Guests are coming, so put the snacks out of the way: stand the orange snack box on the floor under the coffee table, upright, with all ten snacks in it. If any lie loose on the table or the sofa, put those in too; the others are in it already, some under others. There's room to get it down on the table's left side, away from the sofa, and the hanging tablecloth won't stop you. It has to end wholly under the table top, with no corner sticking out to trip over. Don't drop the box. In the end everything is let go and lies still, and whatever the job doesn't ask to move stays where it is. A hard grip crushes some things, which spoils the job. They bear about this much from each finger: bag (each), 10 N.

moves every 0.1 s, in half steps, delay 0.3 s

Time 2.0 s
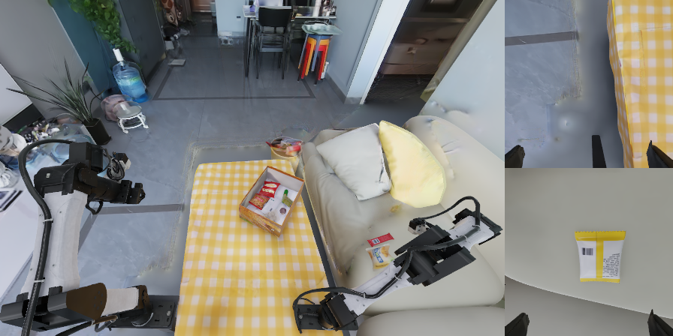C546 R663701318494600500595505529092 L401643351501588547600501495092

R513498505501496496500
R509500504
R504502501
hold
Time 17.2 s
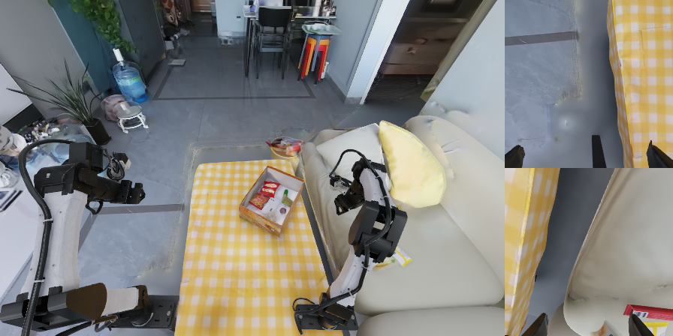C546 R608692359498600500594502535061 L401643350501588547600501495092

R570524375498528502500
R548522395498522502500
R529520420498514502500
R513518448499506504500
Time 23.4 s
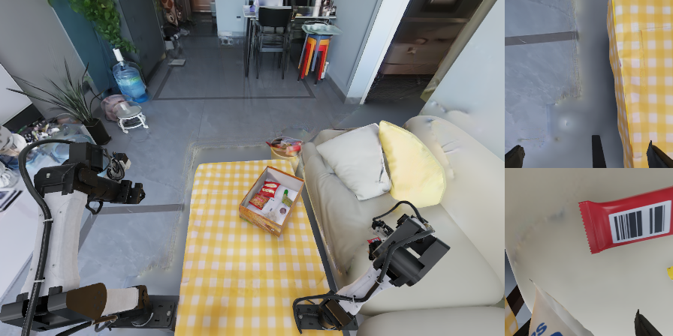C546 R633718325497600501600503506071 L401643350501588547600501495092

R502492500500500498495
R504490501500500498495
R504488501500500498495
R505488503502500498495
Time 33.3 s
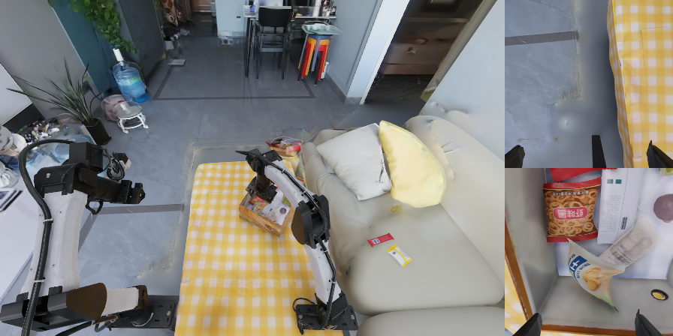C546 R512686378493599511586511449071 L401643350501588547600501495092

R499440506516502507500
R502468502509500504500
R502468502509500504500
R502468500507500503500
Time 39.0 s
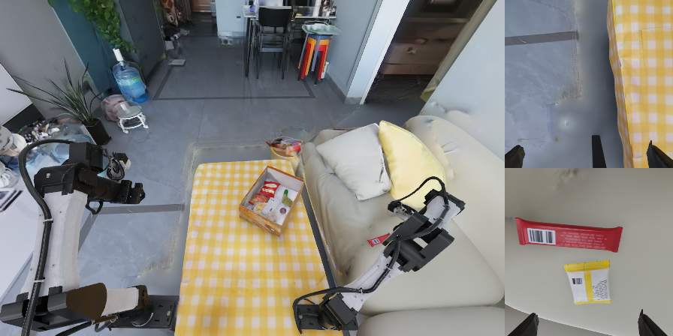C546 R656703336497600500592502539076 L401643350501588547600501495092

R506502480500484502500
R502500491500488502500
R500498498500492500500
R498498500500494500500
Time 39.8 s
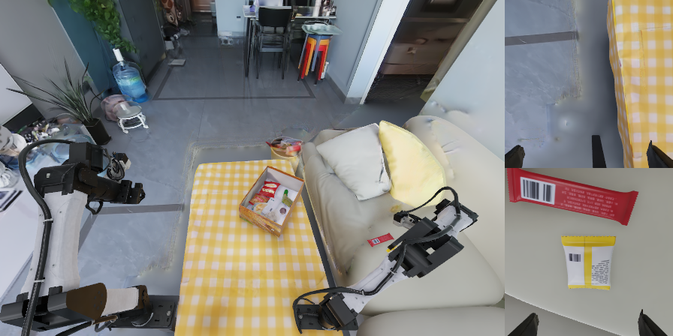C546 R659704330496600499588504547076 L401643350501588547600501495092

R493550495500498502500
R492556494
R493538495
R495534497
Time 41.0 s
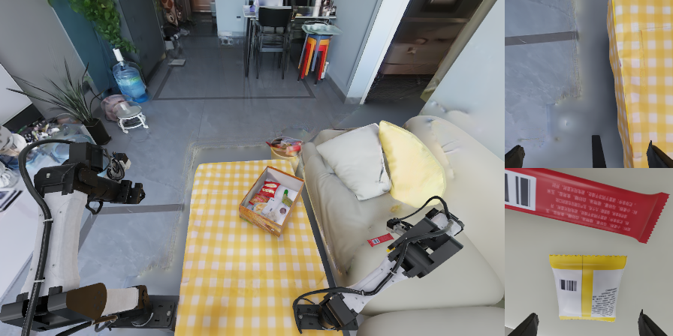C546 R659717330499600501587500549076 L401643350501588547600501495092

R491542496498500509500
R493544495498500509500
R491542496498500509500
R491540496496500509500
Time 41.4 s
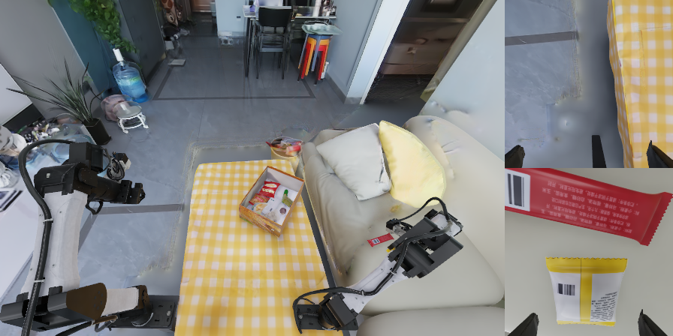C546 R660718330500600501587499550076 L401643350501588547600501495092

R489538496496502511500
R489538496496502511500
R489536496496502509500
R489536496496502509500
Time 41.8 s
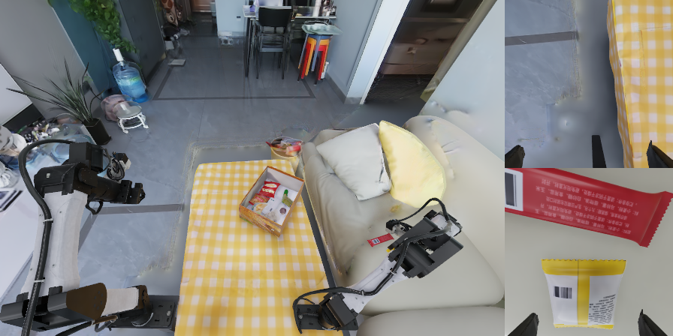C546 R660718330500600501587499550076 L401643350501588547600501495092

R491530496498502509500
R493518497
R496508501
R498506500
R498506500
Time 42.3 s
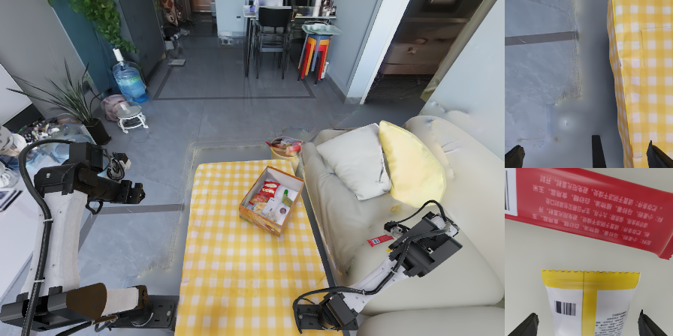C546 R659722329497600500587503550076 L401643350501588547600501495092

R498506500
R498504500
R498506500
R498506500
R498504500
R498504500
R498504500
R498504500
R500504500500500500491
R500502502500500502491
R498502500498500502487
R500502500500500500491
R498502500500500500495
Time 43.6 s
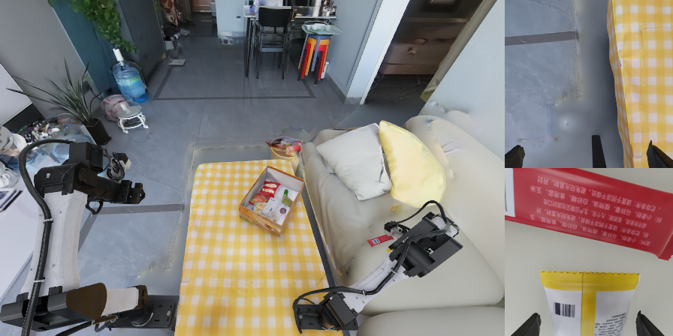C546 R659722329497600500587502550069 L401643350501588547600501495092

hold
R498502498
R496502499
hold
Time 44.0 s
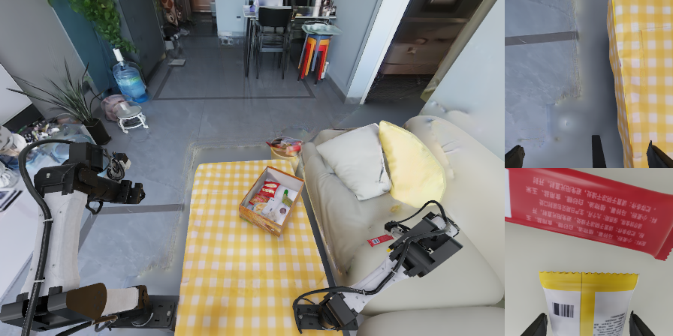C546 R659722329497600501587502550062 L401643350501588547600501495092

hold
R498492498
R496482499
R498460498
R500440500
R512412506503500493500
R525388513505500487500
R530372516507500484500
R530364516508500482500
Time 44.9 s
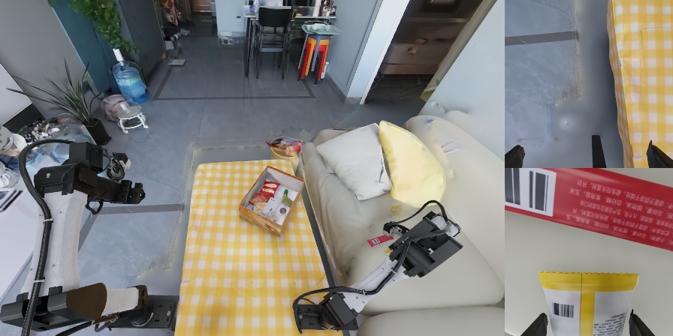C546 R655720327490599497586511549062 L401643350501588547600501495092

R530372514510498481500
R525384511510498481500
R521412512508498482500
R518436508509500484500
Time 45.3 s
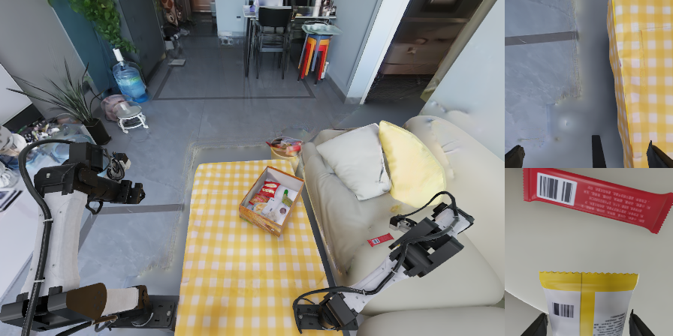C546 R657706328489599496586512549062 L401643350501588547600501495092

R516450507507500486500
R513452505505498487500
R514452507507498486500
R514454507505500487500
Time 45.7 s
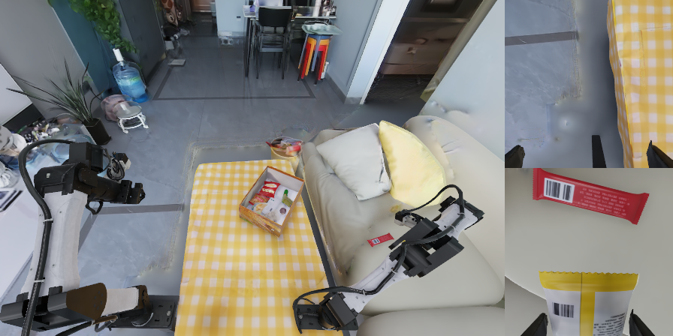C546 R658701329490599497587510549062 L401643350501588547600501495092

R511460504505498487500
R509464502504500489500
R504472501502500491500
R504484499
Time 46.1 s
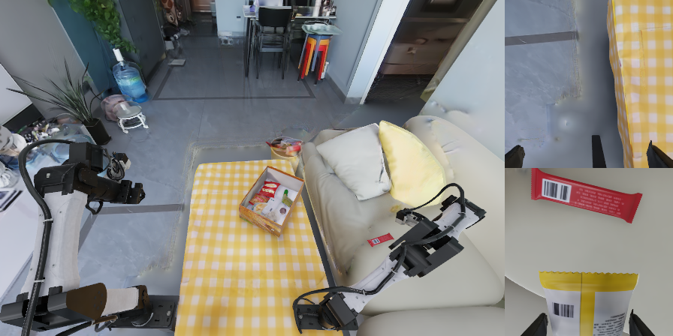C546 R659698329493600499587507549062 L401643350501588547600501495092

R503494497
hold
hold
hold
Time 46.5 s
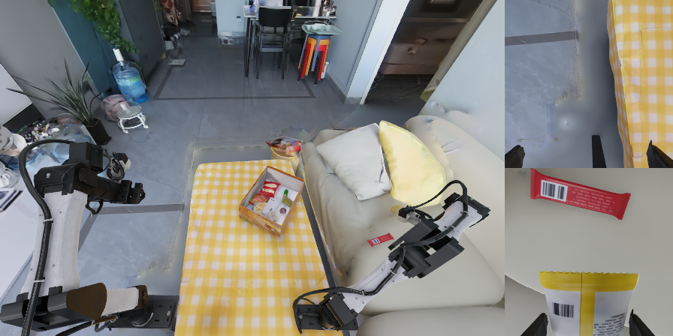C546 R659695329496600500587503549062 L401643350501588547600501495092

hold
hold
R496500509
R483500533500496500500
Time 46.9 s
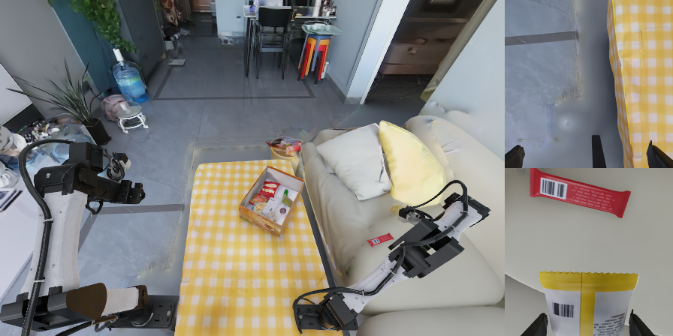C546 R659695329496600499587503549062 L401643350501588547600501495092

R468498565500492500500
R440494608502486500500
R413496641502484500500
R383502656500482502500
R356504662501482504500
R330510664499482504500
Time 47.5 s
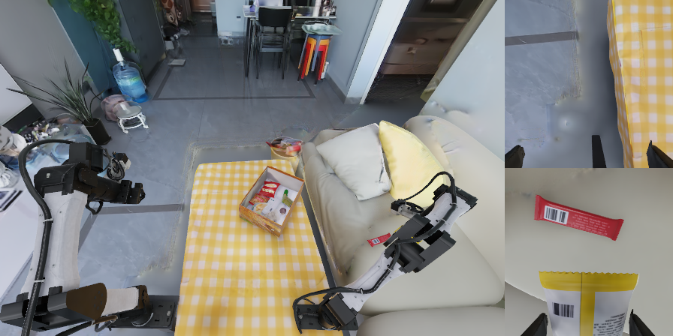C546 R652692343499600500583501556062 L401643350501588547600501495092

R305518655497482505500
R284526641495484507500
R268532618494484508500
R261532593493486506500
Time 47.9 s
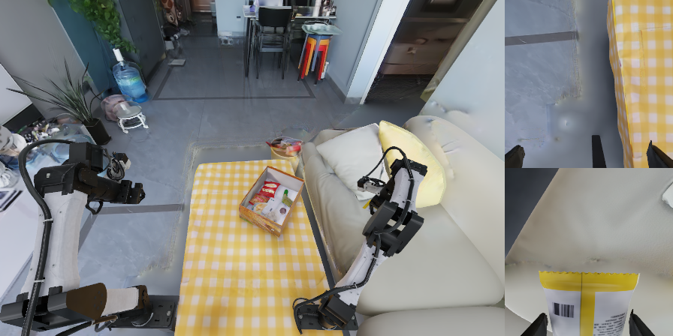C546 R624687371501600504572496569062 L401643350501588547600501495092

R259532567493486506500
R268532542493488504500
R287532520491490504500
R312534504490494502500
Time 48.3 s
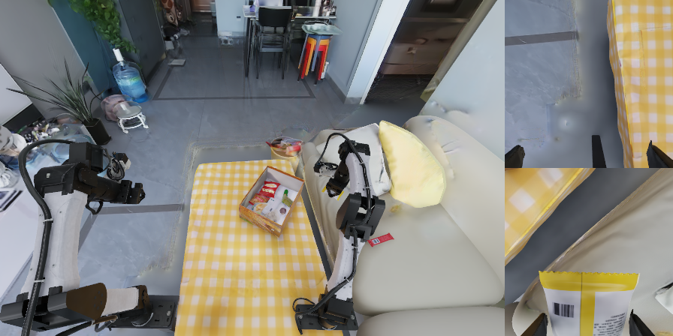C546 R583685389499600506560496580062 L401643350501588547600501495092

R345536494490496502500
R381538490490498502500
R424538491490502500500
R462538496490504500500
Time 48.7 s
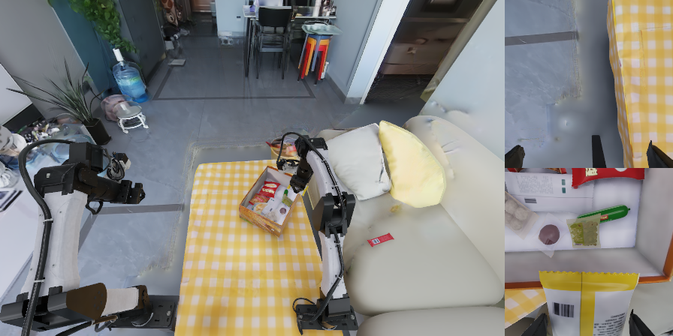C546 R549684391497600506551496586062 L401643350501588547600501495092

R485540499490504500500
R492540502489502498500
R493540497489502498500
R494540499489500498500
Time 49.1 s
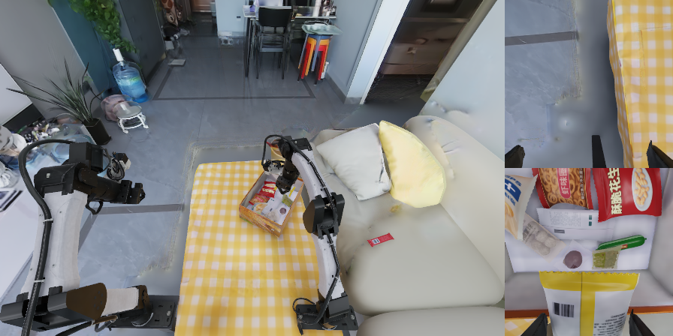C546 R540684390497600506551496586062 L401643350501588547600501495092

R493542497489500498500
R493538497489500498500
R495528497492500500500
R495516497
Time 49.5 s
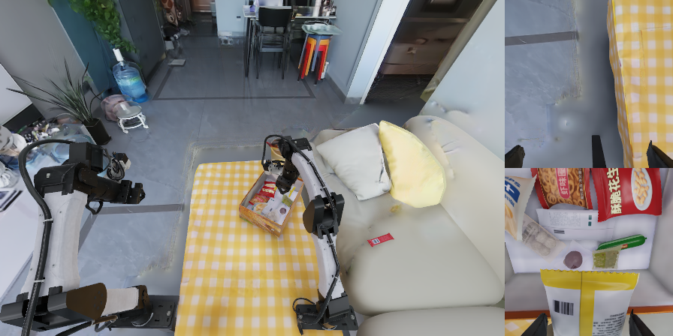C546 R540685390497600505551497586060 L401643350501588547600501495092

R495504497
R497502497
hold
hold
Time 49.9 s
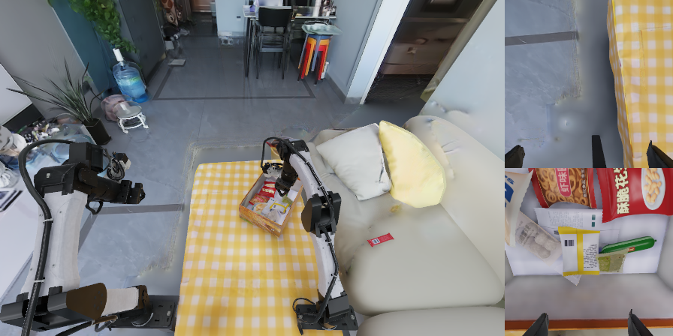C546 R540689390498600502552500586060 L401643350501588547600501495092

R498496502
R498496502
R498496502
R500496502
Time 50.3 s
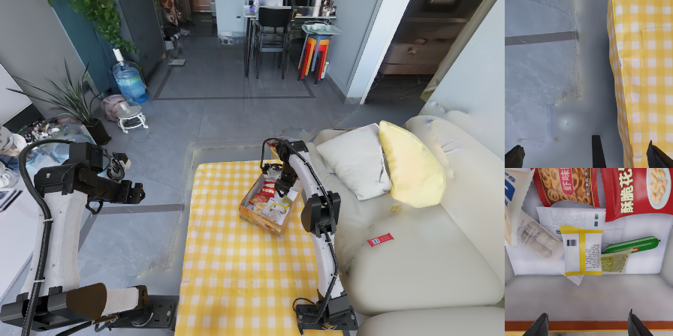C546 R540690389498600501552501586060 L401643350501588547600501495092

R500496502
R500496502
R500496502
R509496502502504500500
R530498507500516500500
R566502512500534500500
R607506513500556500500
R650512511498578500500
R678510499498596500500
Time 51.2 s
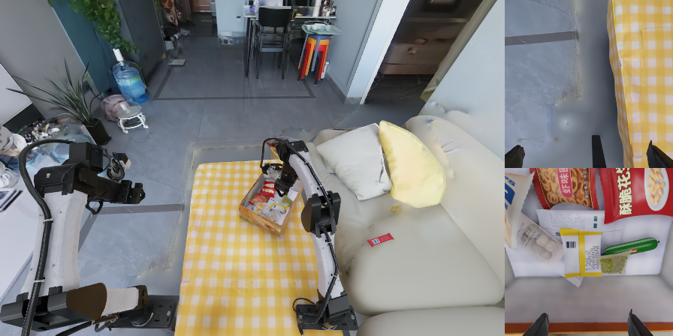C546 R541690390497600501555501583060 L401643350501588547600501495092

R694502487500608500500
R706498468502618500500
R712492450504626499500
R712490429504630499500
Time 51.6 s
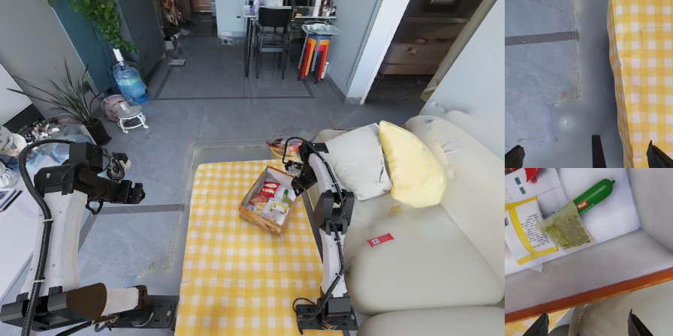C546 R569696391497600499587503550060 L401643350501588547600501495092

R705492410503634497500
R692496395503632497500
R672496383502628498500
R653496377502622498500
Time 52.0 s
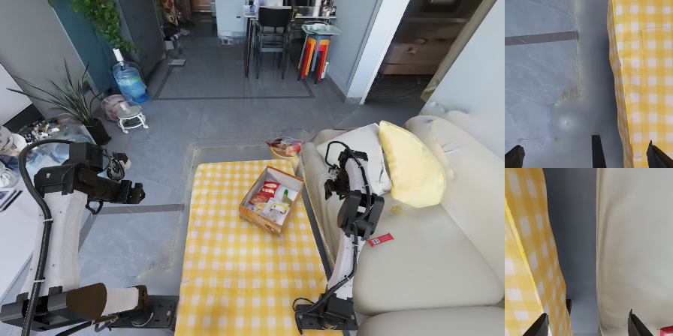C546 R606700381497600500599503483060 L401643350501588547600501495092

R630494378502612498500
R605492386501600496500
R580488402501584496500
R558486423503566495500
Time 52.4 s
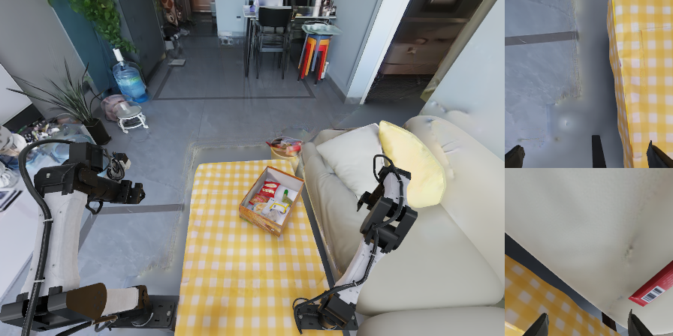C546 R634703360497600500567502426060 L401643350501588547600501495092

R536482449503546495500
R517478474503526495500
R508476488503512495500
R503476493503506493500
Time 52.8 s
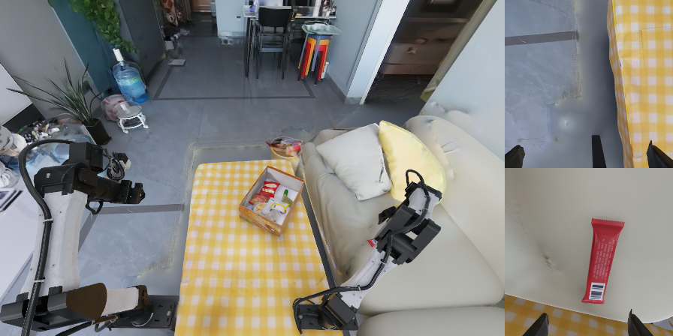C546 R645705346497600500534501406060 L401643350501588547600501495092

R503476493503504493500
R503476493503504493500
R505476495503502493500
R505480495
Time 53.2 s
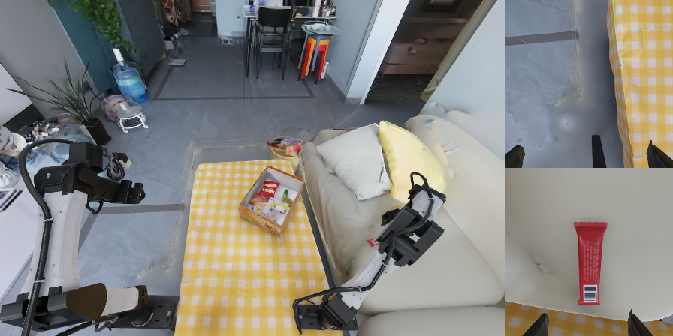C546 R645705346497600501530501405060 L401643350501588547600501495092

R505488495
R501498496
R501502496
hold
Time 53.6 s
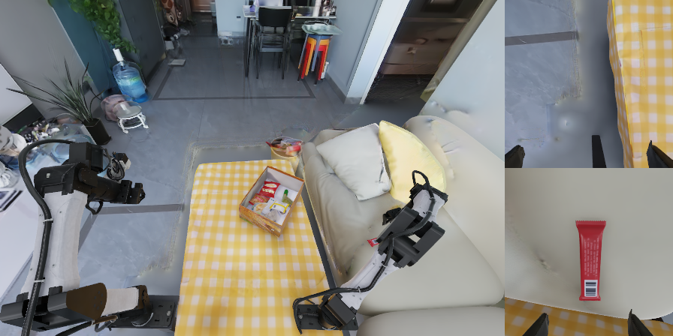C546 R646702346499600503529503404060 L401643350501588547600501495092

hold
hold
R497524497498500500488
R494546493498500500488
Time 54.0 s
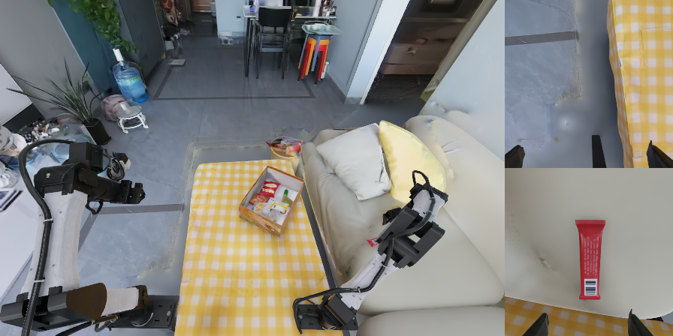C546 R645702346499600502529503404060 L401643350501588547600501495092

R492562492498500502494
R492560492
R495542495
R495538495
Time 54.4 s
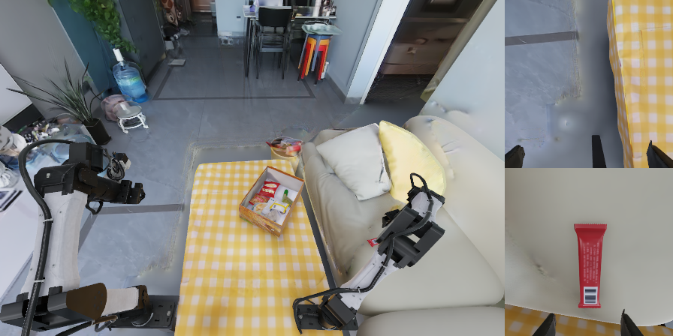C546 R645709345500600502529502404048 L401643350501588547600501495092

R498536498
R495536497
R495536497
R495534497
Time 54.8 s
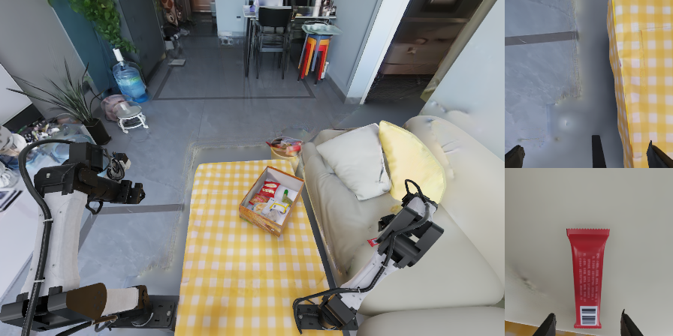C546 R645715345500600503529503404048 L401643350501588547600501495092

R497534497
R495536497497500505500
R495540495495500505500
R493542495495500505500
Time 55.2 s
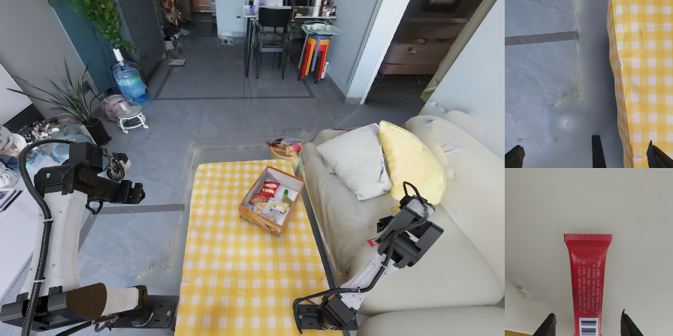C546 R645717345501600504529503404048 L401643350501588547600501495092

R493538495495500505500
R492534494494500508500
R494532493494502508500
R494530493494500508500
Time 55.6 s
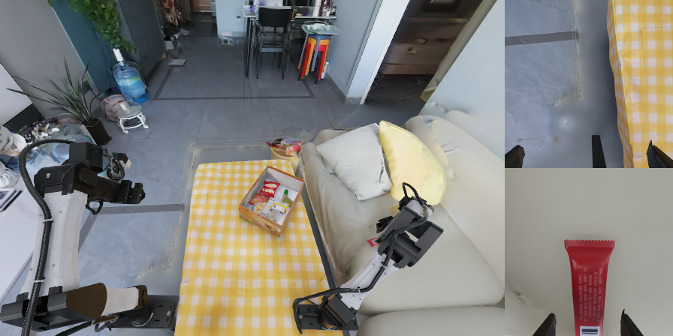C546 R645719345502600505529504405048 L401643350501588547600501495092

R495530495494500508500
R495530495494500508500
R495524495495500505500
R500510500
hold
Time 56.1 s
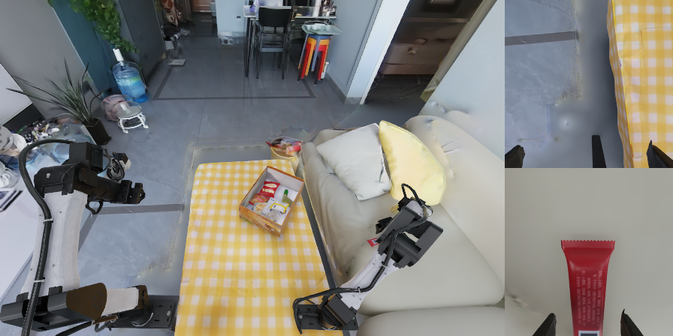C546 R645721345500600503529503404048 L401643350501588547600501495092

hold
R503500503500500500490
R503500505500500500490
R503500505500500500487
R503500503500500500491
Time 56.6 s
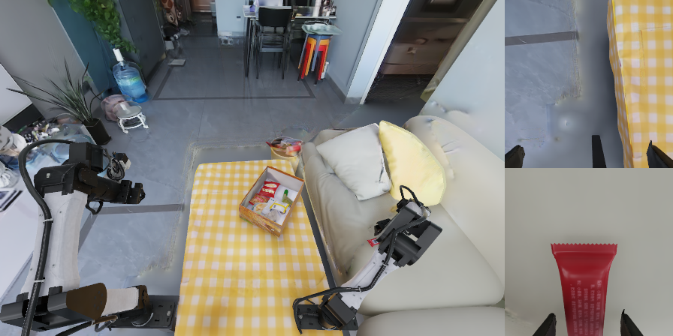C546 R644722344499600502529502404043 L401643350501588547600501495092

R502500502500500500495
R500500502
hold
hold
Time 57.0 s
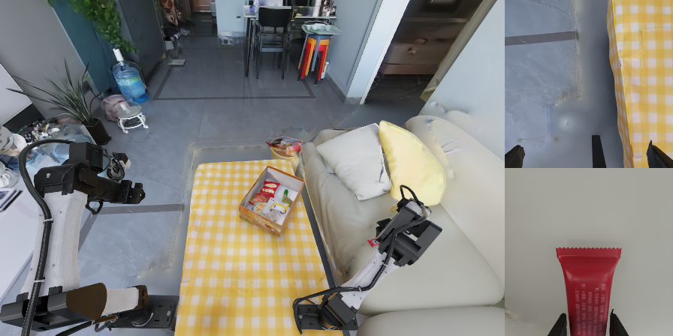C546 R645722345499600502529502404031 L401643350501588547600501495092

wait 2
R500490500
R500480500
R502456502
R505436505503500495500
R508412506506500492500
R508392506508500492500
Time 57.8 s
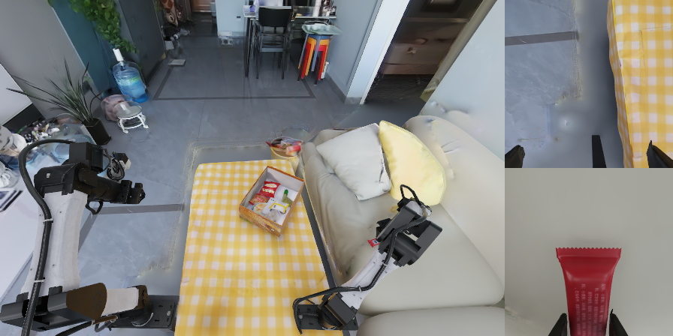C546 R644721344497600500529501404030 L401643350501588547600501495092

R512372509511502487500
R516358515515500484500
R513354513515500484500
R510358510513500485500
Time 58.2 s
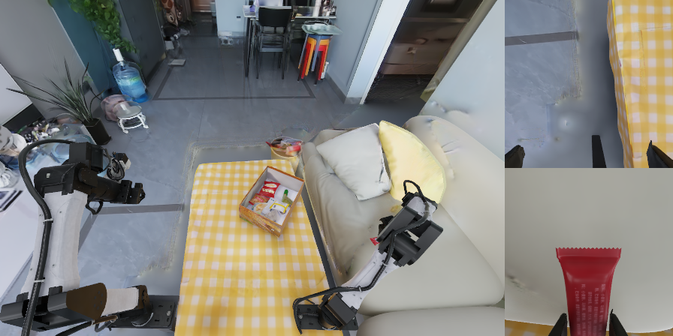C546 R643711343495600498529499404030 L401643350501588547600501495092

R508374508513500487500
R506386507511500487500
R503422505510500490500
R503456505508500492500
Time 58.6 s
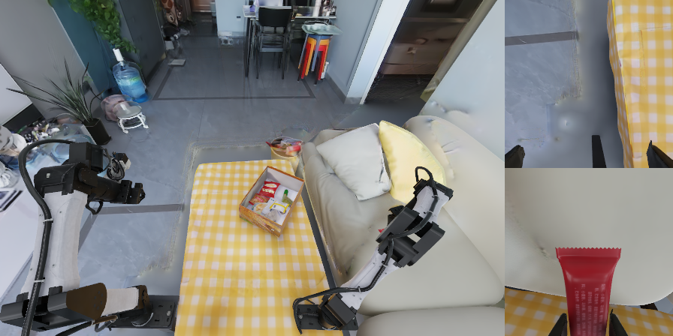C546 R645693345498600501529501404030 L401643350501588547600501495092

R498478500505500495500
R498480500
R498480500
R498480500
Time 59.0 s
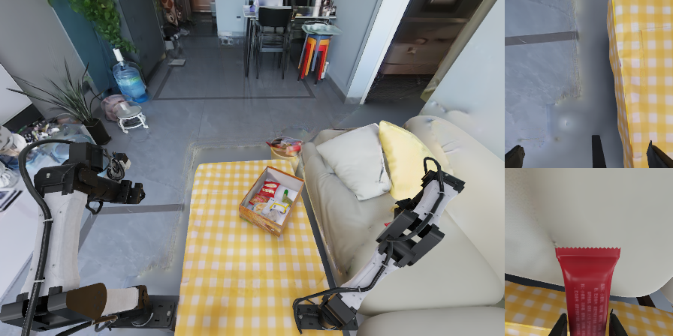C546 R645685345501600503529503404030 L401643350501588547600501495092

R498480500
R498482500
R498482500
R498488500
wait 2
R498506498
R498506498
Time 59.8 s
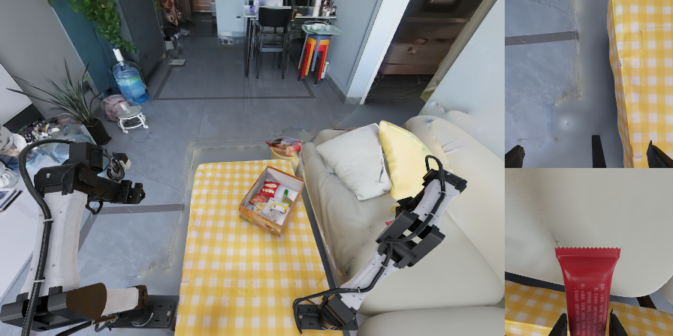C546 R645682345503600505529504404030 L401643350501588547600501495092

R498506498
hold
hold
hold
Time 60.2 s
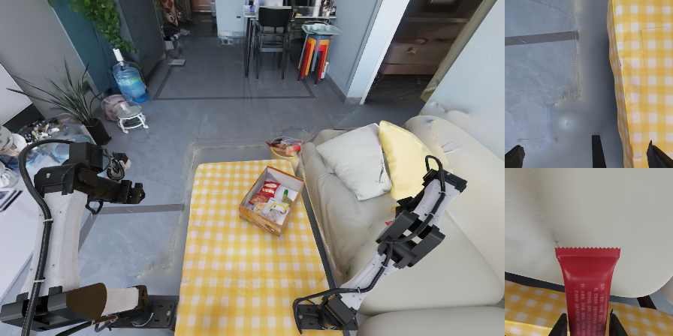C546 R645683345503600505529504404030 L401643350501588547600501495092

hold
R500500500500500500495
R500500500500500500495
hold
hold
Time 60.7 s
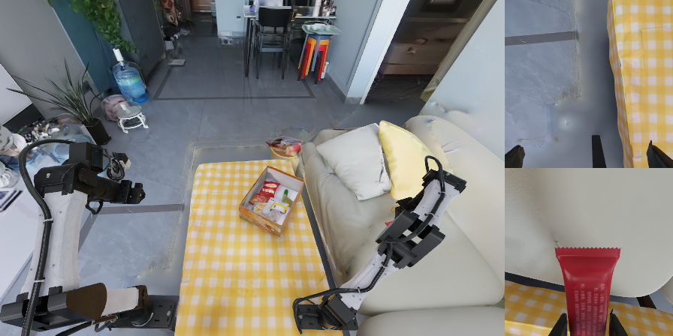C546 R645683345502600504529503404029 L401643350501588547600501495092

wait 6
R496500509
R482500531500494500500
R461502562502486498500
R432504599501478496500
R406506628503474495500
R383512645505472493500
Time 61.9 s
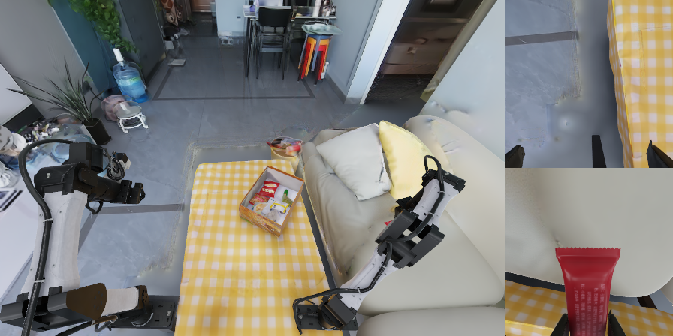C546 R643683348502600504531503405028 L401643350501588547600501495092

R358524653503470493500
R331536649499468496500
R306540640501466496500
R288538624503466495500
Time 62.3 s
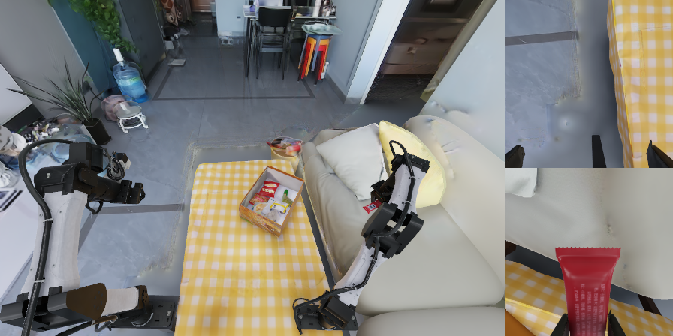C546 R622681370505599510549506413028 L401643350501588547600501495092

R275534602503468495500
R270532581503470495500
R275536557503472495500
R288538534503474495500
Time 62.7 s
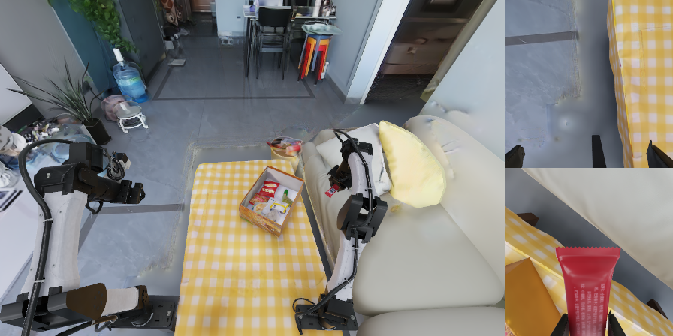C546 R585683391504599515569508428028 L401643350501588547600501495092

R311536516503478497500
R342532507503484497500
R382530502501490496500
R427530504501496496500
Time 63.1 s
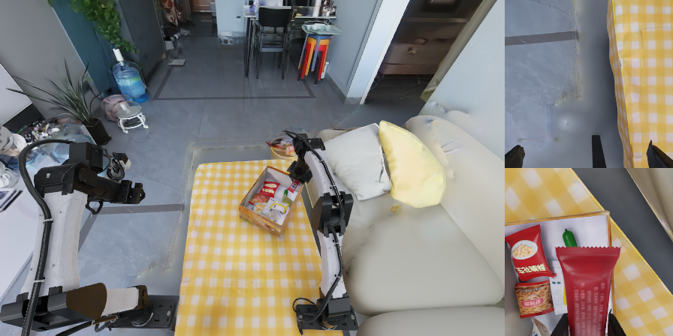C546 R546685397500598519582511445028 L401643350501588547600501495092

R471530507
R496530509497502495500
R504530507496502493500
R504530507497502495500
